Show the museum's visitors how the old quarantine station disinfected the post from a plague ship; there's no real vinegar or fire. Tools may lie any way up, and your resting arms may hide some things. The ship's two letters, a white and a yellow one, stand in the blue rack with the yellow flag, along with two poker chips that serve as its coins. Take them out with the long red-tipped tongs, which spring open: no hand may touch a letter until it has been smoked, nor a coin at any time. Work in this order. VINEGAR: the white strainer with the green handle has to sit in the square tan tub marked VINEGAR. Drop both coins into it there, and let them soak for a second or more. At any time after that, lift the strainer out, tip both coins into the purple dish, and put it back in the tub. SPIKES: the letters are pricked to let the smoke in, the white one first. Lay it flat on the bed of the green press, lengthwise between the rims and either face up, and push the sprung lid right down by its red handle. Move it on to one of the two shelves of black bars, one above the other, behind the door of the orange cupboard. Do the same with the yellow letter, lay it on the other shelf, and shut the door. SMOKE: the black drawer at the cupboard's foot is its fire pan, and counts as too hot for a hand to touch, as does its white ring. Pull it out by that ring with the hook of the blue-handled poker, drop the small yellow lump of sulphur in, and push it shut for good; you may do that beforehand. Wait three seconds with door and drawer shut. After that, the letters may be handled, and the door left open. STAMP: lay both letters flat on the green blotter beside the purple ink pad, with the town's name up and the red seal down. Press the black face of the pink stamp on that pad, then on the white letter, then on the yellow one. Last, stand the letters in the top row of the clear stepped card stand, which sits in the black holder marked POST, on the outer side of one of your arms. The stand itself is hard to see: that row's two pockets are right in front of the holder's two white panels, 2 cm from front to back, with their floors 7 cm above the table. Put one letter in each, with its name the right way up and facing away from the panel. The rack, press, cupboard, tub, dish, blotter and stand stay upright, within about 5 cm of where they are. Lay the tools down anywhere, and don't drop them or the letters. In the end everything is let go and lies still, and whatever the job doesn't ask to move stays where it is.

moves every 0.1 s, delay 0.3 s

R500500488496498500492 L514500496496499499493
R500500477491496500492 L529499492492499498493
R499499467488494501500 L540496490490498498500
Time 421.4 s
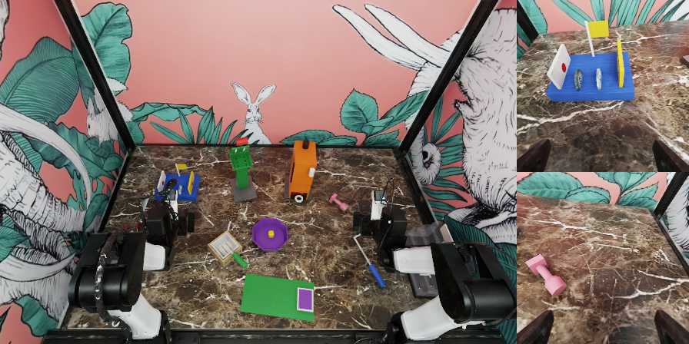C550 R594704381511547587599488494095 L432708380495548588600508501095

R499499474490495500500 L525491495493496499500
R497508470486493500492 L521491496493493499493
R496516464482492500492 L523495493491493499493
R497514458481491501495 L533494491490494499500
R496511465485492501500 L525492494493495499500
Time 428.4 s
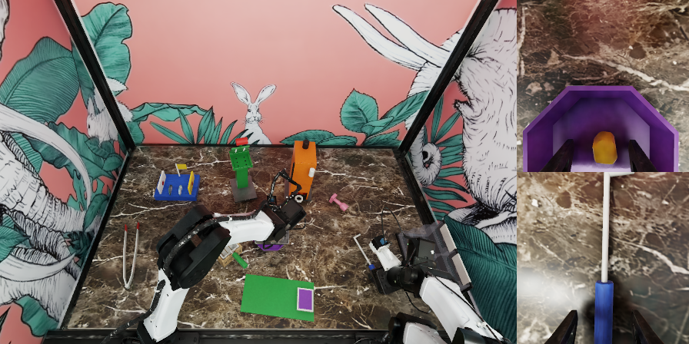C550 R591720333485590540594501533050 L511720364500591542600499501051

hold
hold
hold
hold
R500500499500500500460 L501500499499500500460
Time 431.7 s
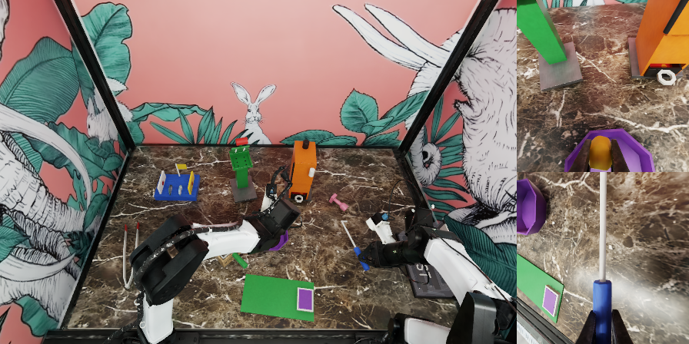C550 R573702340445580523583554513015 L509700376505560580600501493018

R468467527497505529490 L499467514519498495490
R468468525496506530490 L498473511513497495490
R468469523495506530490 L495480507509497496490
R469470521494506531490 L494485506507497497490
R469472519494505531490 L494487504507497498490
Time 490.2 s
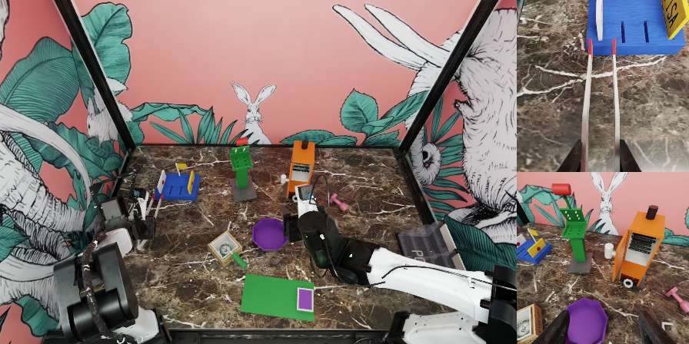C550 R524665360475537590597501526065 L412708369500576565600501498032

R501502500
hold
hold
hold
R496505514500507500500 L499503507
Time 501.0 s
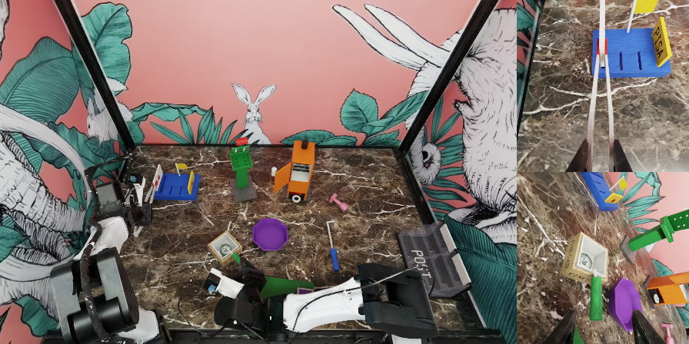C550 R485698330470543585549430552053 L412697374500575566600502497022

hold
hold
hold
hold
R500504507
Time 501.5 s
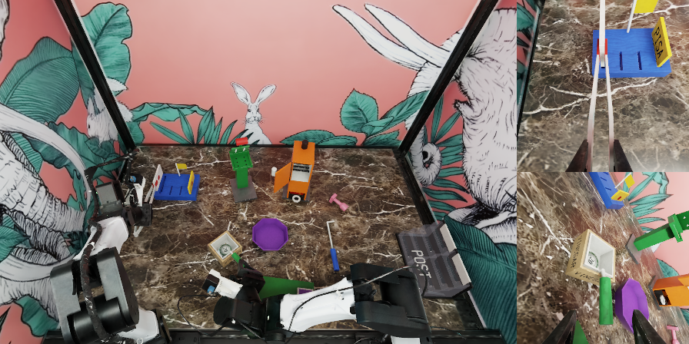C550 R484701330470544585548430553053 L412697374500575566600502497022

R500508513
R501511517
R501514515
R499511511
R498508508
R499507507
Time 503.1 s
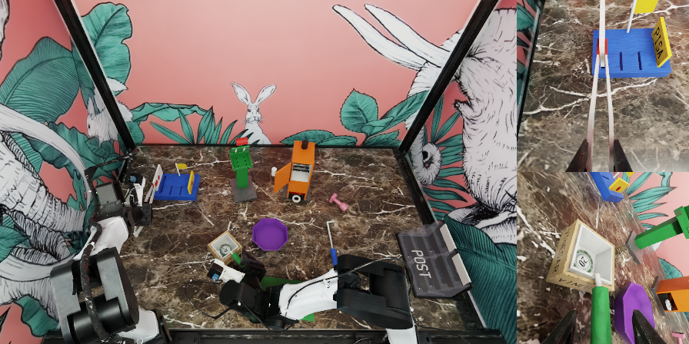C550 R485707339471543585548430552053 L412697374500575566600502497022

R500502499
hold
hold
hold
hold
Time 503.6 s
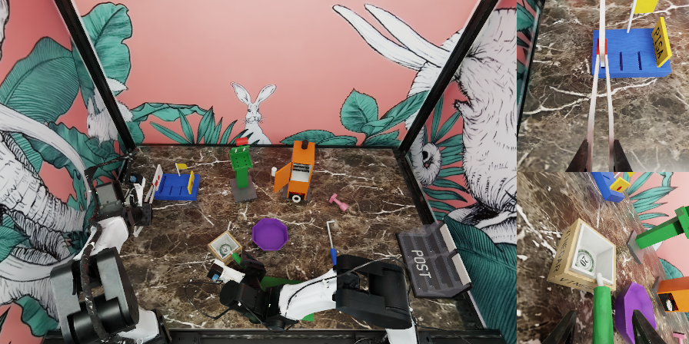C550 R485707339471543585548430552053 L412697374500575566600502497022

R500500500500500500460
R500500500500500500460
R500500500500500500467
R500500500500500500484
R500499500500500500485
R500499501500500500485
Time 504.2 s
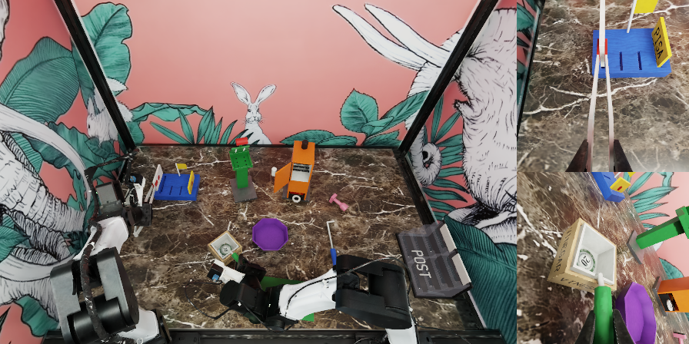C550 R485708339471544585548430552016 L412697374500575566600502497022

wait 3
R499486500
R498473500
R498464500
R498455500
R496449501501501504490
R496448501501501505490
R499450501499502507490
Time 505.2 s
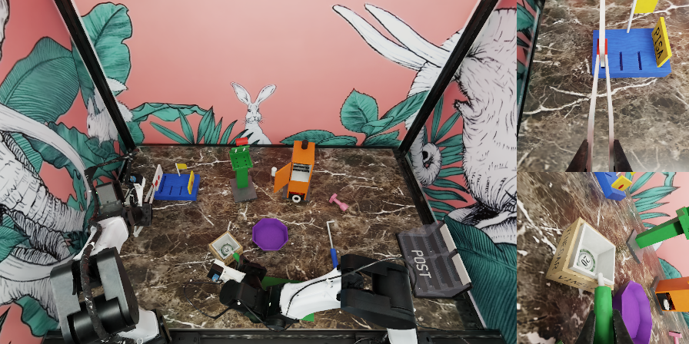C550 R486706339472545585545429553015 L412697374500575566600502497022

R502453502497503509490
R515460504492505512490
R526466505487507515490
R534472509484509519490
R539480508482510520490
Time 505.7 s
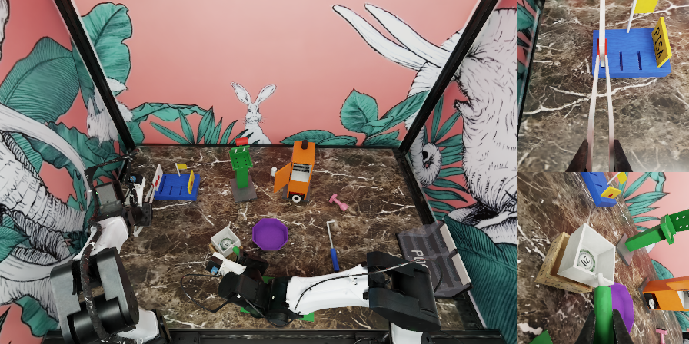C550 R487693339471548583547431556015 L412697374500575566600502497022

R538496506481509520490
R533505504481508519490
R522505501485506516490
R514504501489504513490
R509501501492503511490
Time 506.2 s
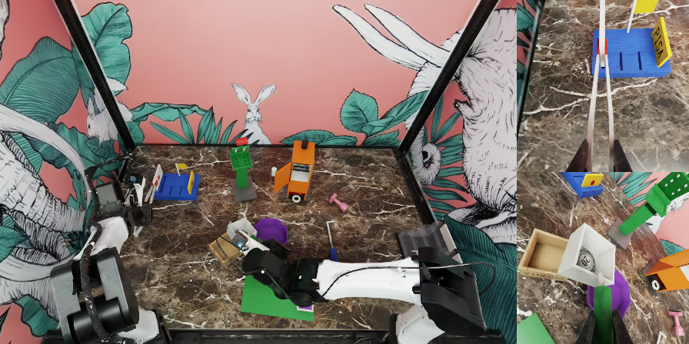C550 R501688343471557577564452560015 L412697374500575566600502497022

R509500502494503510490
R507497504496503510490
R504493503498503510490
R501491503499503510490
R500489504499503509490
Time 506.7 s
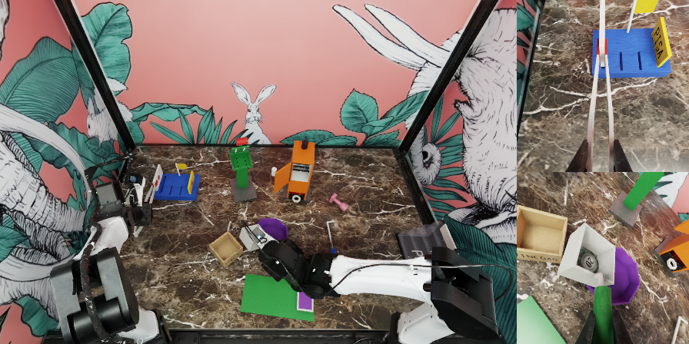C550 R509695344471566569570466562015 L412697374500575566600502497022

R501489505500503509490
R502490505500503509490
R501489504500502508490
R498487504501502508490
R496484503502502508490
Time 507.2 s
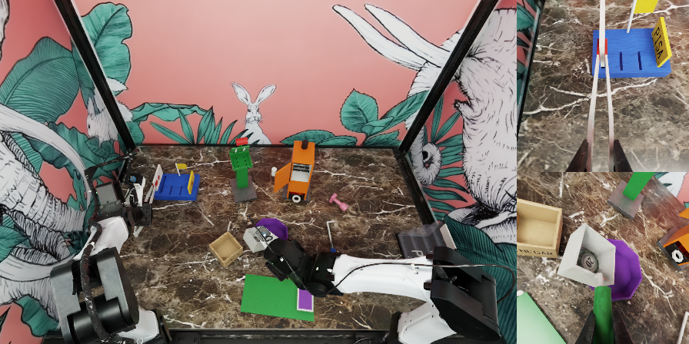C550 R512698345471568567572469562015 L412697374500575566600502497022

R496484503502502508490
R496484503502502507490
R496485503502501507490
R497486503502501506490
R497491502501501505490
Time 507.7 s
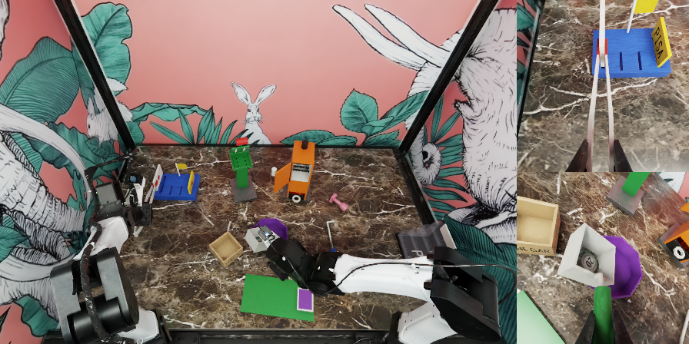C550 R512698345471569567573471562015 L412697374500575566600502497022

R499497501
hold
hold
hold
hold
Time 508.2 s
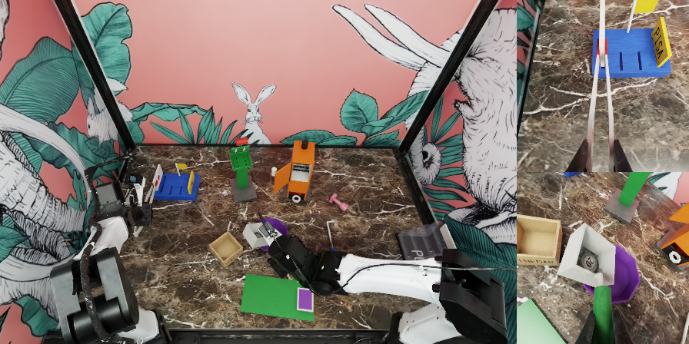C550 R511694346467565568576475560015 L412697374500575566600502497022

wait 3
R502500502494499505490
R504499504489499510490
R506497505484498515490
R503496502482496518490
R501498499480494518490
R500501496479493518490
R499503494478493519490
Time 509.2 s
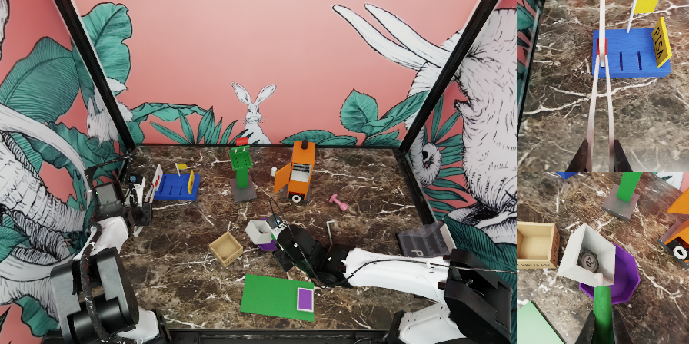C550 R514694349462568562579488561015 L412697374500575566600502497022

R499504493478493519490
R498505493478493520490
R497504494479493521490
R496504495479493522490
R495505496480493522490
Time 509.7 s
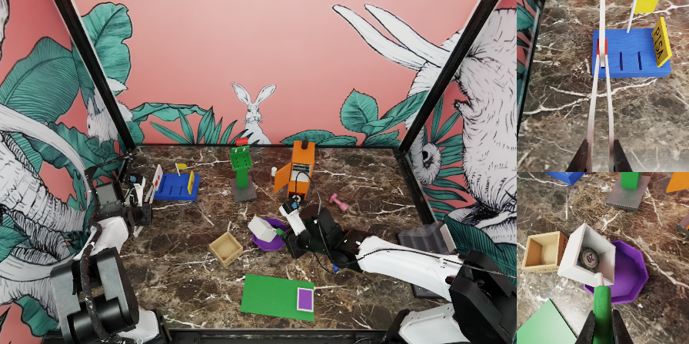C550 R518695353446571546578521559015 L412697374500575566600502497022

R495507497479493522490
R495507496479493522490
R495506496480493523490
R495506495480493523490
R495506495480493523490
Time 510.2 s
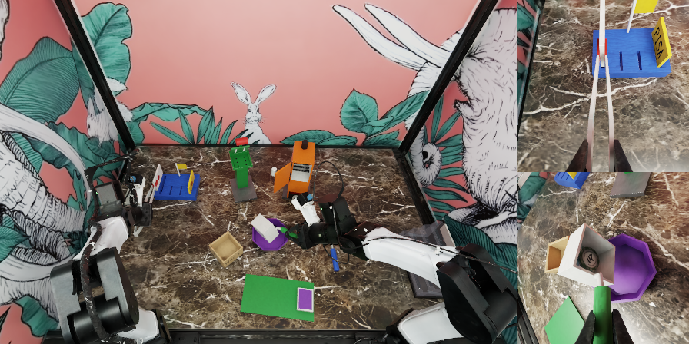C550 R522698356428564528568556548015 L412697374500575566600502497022

R496505496480493524490
R496504496480493524490
R497504495480493525490
R497503495480493525490
R498502494481493524490
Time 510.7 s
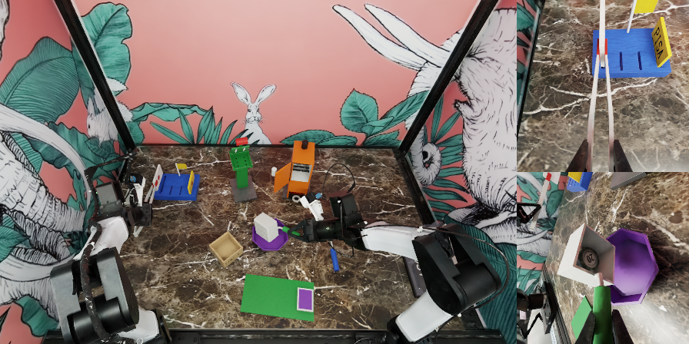C550 R524702358415551516553578533015 L412697374500575566600502497022

R497498493487493519490
R496497493488493518490
R497498493488493518490
R499502494487494516490
R501504493485494516490
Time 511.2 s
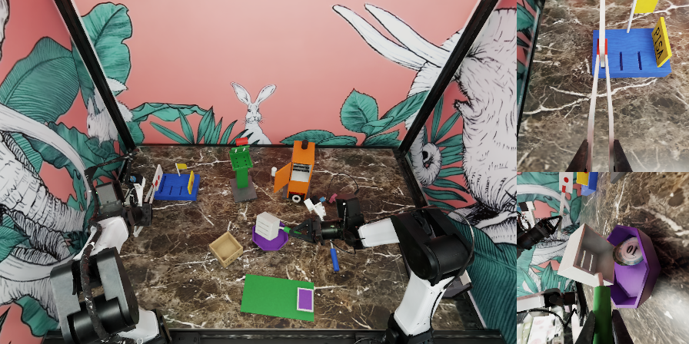C550 R524704360405530507531594514015 L412697374500575566600502497022

R500502494486494517490
R500501494488495516490
R500499493492495511490
R499493493497495507490
R499491495500495504490
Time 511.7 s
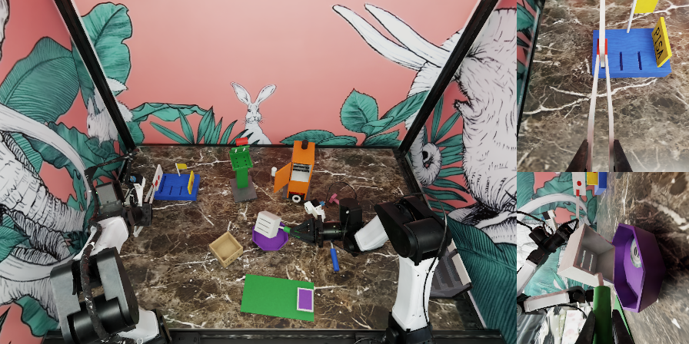C550 R525708361401513503512599496015 L412697374500575566600502497022

R499498495500496502490
R500502495499496501490
R500503496499497501490
R500504497
R500505498
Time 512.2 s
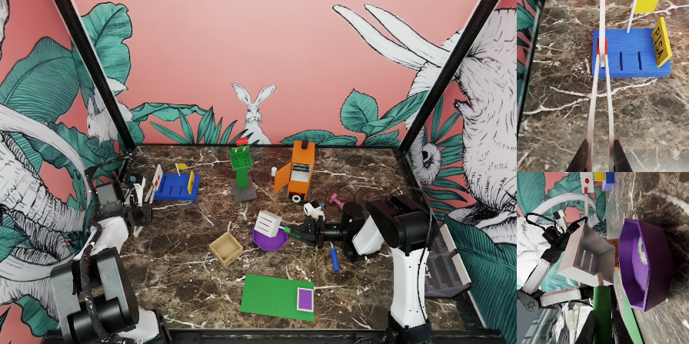C550 R525705360400507501507600494015 L412697374500575566600502497022

R499504499
R499502500
hold
hold
R498498500506500494490
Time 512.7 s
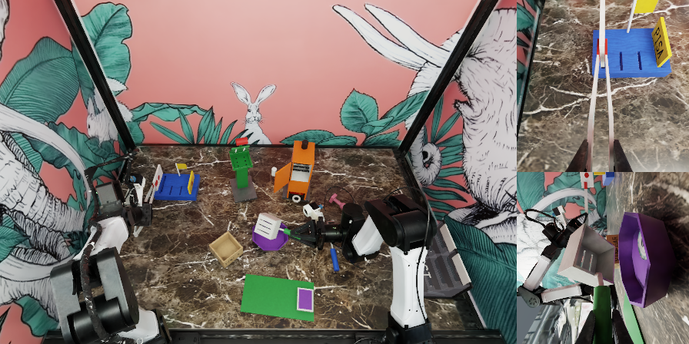C550 R525706359400506498506600493015 L412697374500575566600502497022

R496495498512500488490
R495490498517501483490
R494488498521501481490
R494497494519501478490
R496505490516501477490
R497504490516501476490
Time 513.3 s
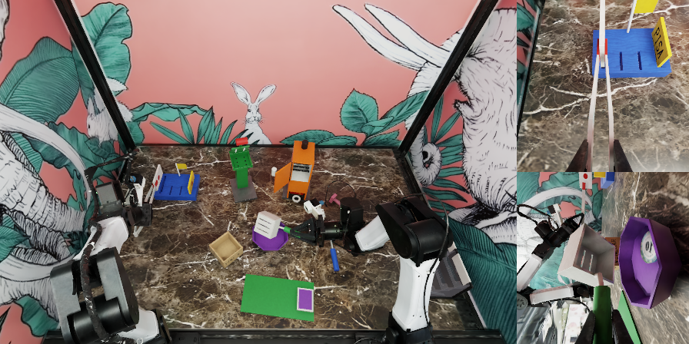C550 R524703359401514500514599505016 L412697374500575566600502497022

R497499491518501477490
R496494493520501477490
R496492493521501477490
R496490495521501477490
R497489496522501478490
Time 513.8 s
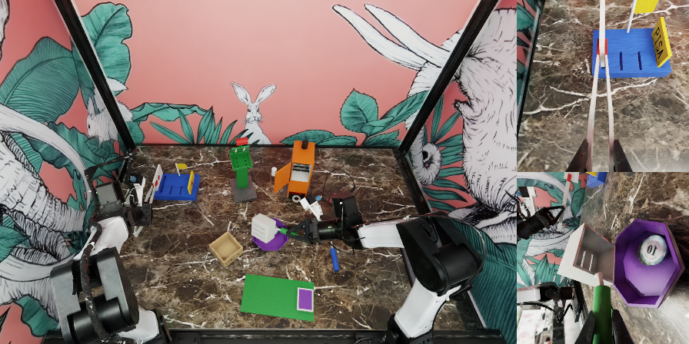C550 R521701356408538507538589526016 L412697374500575566600502497022

R498490497522502478490
R498490497522502478490
R498490498522503478490
R498489500523503479490
R499487501523503479490
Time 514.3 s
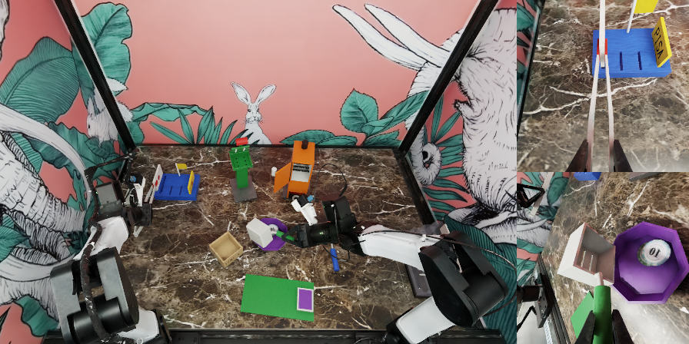C550 R518699352419557517557568546016 L412697374500575566600502497022

R500485502524504479490
R496476503525503480490
R492468503525502481490
R488461503526501482490
R487459502526501483490
